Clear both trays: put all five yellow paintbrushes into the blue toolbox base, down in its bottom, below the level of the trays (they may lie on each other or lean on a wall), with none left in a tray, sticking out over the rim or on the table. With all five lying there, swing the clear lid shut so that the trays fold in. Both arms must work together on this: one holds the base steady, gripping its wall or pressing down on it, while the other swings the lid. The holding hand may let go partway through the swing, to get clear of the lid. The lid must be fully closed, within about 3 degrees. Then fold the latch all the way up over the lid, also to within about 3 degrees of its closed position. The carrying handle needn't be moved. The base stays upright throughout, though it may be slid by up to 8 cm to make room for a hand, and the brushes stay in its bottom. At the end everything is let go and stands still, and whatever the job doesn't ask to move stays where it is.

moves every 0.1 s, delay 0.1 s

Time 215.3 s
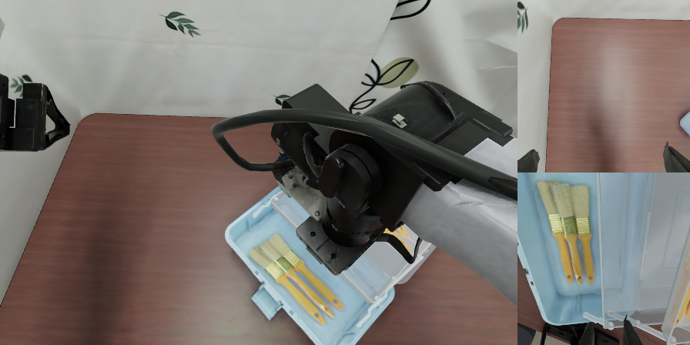C561 R529605281508600503576492565020 L433574301501589546600499499092

R526495527496498505500
R525495527496498505500
R523496525497497505500
R514498517498497504500
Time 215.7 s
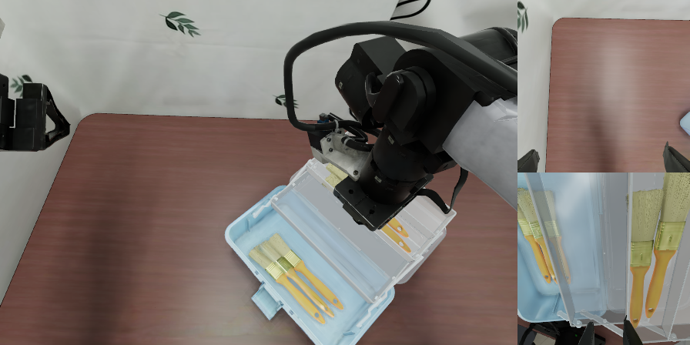C561 R539604291504600499578497562020 L433574301501589546600499499092

R511500514498497504500
R510502512498498503500
R511504513498499503500
R509504511498499503500
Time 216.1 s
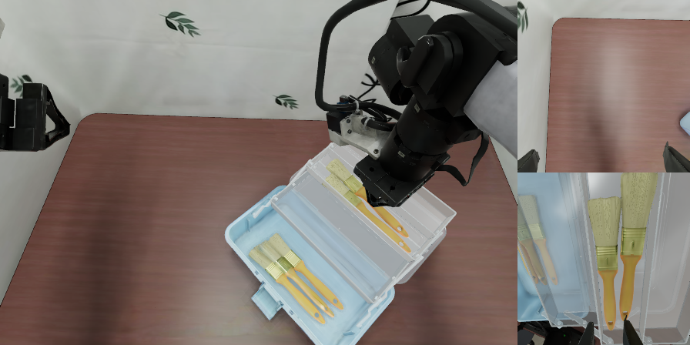C561 R544604296502600497578500562020 L433574301501589546600499499092

R506503509499499503500
R504504505
R502506502501498501500
R501508501
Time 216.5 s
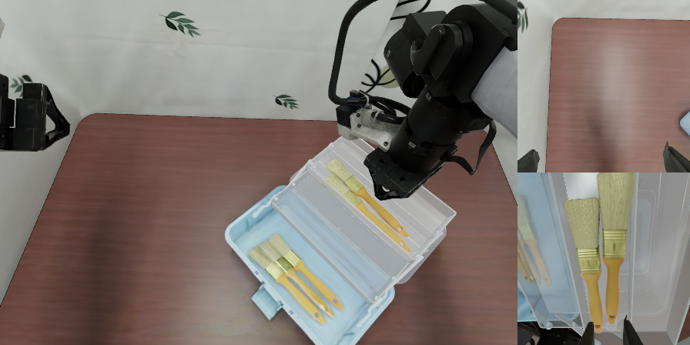C561 R547605298500600496578502563020 L433574301501589546600499499092

R501511499501499499500
R503513496
R503511495
R503507495
